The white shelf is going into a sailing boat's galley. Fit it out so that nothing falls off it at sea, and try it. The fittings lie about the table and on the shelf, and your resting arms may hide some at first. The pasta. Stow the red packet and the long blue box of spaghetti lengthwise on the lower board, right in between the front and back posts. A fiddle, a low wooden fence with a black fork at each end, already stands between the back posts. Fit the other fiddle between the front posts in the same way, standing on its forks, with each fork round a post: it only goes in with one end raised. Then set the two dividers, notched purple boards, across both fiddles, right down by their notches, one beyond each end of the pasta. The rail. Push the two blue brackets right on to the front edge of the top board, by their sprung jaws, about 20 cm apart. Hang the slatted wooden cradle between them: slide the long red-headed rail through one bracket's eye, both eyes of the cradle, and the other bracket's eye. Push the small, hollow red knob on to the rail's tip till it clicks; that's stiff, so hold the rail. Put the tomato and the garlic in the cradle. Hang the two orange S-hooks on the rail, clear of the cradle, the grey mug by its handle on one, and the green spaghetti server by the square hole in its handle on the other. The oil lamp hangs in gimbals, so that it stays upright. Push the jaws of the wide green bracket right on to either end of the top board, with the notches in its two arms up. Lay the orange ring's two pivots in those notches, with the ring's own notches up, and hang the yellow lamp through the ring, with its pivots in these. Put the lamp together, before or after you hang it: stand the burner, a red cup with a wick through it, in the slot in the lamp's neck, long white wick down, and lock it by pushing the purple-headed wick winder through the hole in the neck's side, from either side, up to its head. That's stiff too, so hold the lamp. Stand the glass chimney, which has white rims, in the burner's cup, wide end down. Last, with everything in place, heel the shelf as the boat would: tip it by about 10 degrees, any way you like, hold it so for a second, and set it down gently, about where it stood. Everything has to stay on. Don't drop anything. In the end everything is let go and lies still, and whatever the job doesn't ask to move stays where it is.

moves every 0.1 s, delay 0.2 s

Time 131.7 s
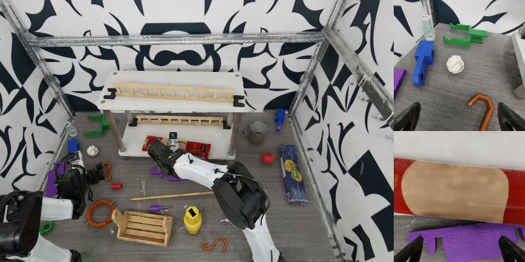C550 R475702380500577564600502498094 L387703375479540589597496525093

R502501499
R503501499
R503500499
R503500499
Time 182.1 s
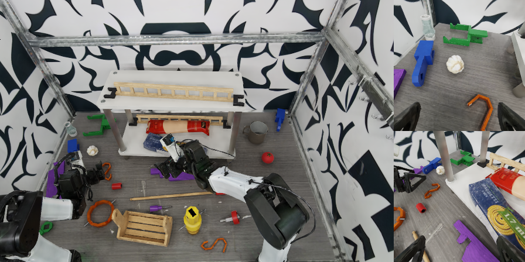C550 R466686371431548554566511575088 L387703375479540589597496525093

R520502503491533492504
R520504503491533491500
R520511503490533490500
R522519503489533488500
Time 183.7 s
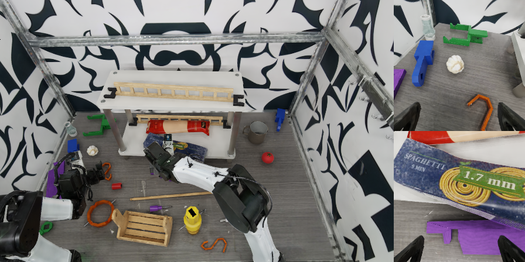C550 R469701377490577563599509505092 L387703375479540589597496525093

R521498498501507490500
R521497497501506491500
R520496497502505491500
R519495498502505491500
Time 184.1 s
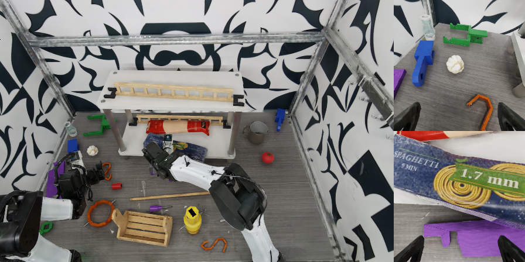C550 R469703378493578562600508502092 L387703375479540589597496525093

R519495498502505491500
R519496498502505491500
R519495498502505491500
R519495498502505491500
R519495498502505491500
R519495498502505491500
R518495498502505491500
R516495498502504492500
R515495499502504493500
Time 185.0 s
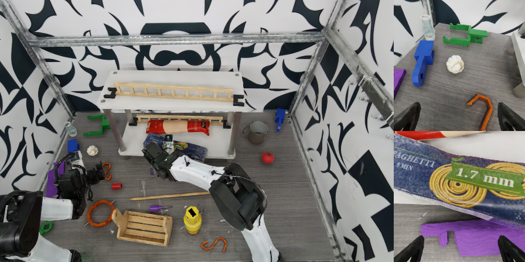C550 R470703378495578562600506501092 L387703375479540589597496525093

R515495499502504494500
R514495499502504494500
R514495498502503494500
R514495498502503494500
R514495499502503494500
R514495498502503494500
R513496498502503494500
R513495498502503494500
R514495498502503494500
R514496498502503494500
R514495498502503494500
R514495498502503494500
R514495498502503494500
R514495498502503494500
R513496498502503494500
R513496498501503494500
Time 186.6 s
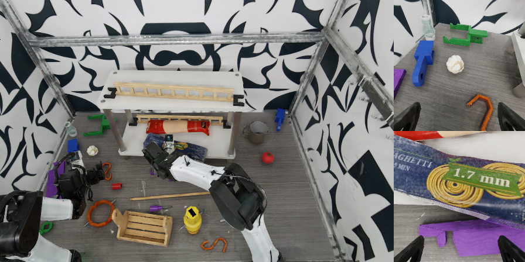C550 R471703378496578563600505500092 L387703375479540589597496525093

R510496498501502496500
R508496498501502497500
R507495499501502497500
R507496499
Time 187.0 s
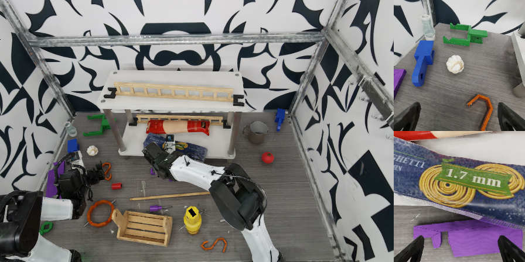C550 R472703378499578563600502499092 L387703375479540589597496525093

R506496499
R505495499
R505495499
R505495500
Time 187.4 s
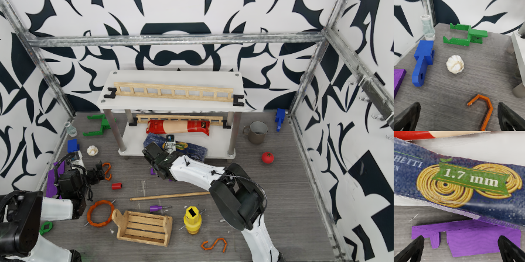C550 R473703378500578563600501498092 L387703375479540589597496525093

R505495500
R505495500
R504495500
R504495500
R505495500
R505495500
R505495500
R504495500
R504495500
R504495500
R504495500
R504495500
R504495500
R502495500
R501495500
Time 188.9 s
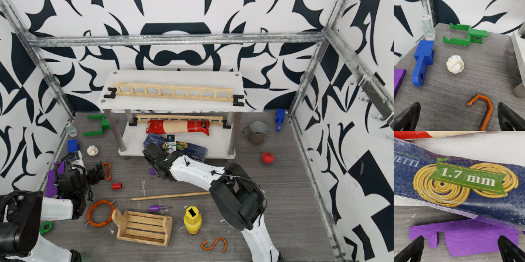C550 R474703377502578563600500497092 L387703375479540589597495525093

R500495500
R500495500
R500495500
R500495501
R500495500
R499495500
R499495500
R500495500
R499495500
R499495500
R499495500
R499495500
R499495501
R499495501
R511495497
R520496495
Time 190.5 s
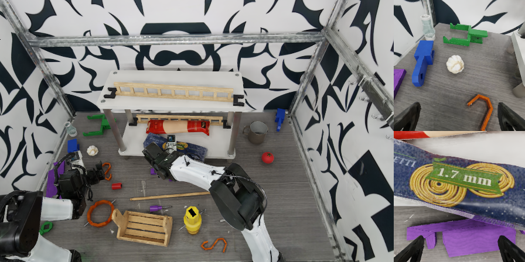C550 R474703377503577563600499497092 L387703375479540589597495525093

R526497492
R518495497
R514495499502499503500
R510497499501498503500
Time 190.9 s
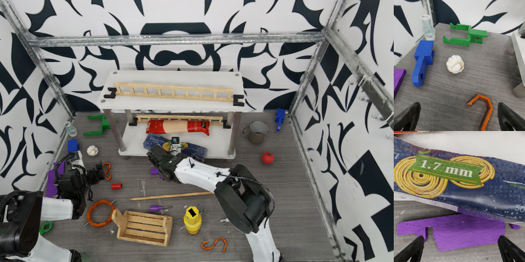C550 R481702375505578563600498495092 L387703375479540589597495525093

R512499497500498502500
R510498498500498502500
R507499498500497503500
R507500497500497503500
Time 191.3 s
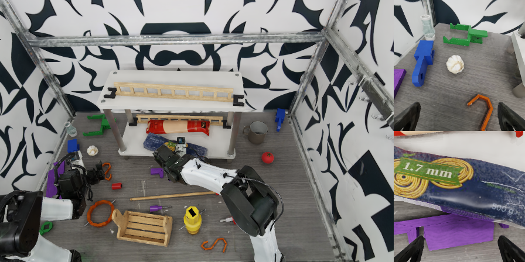C550 R485702374505577564600498495092 L387703375479540589597495525093

R506500497500497503500
R506500497500497503500
R503499498500497503500
R500500498499497503500
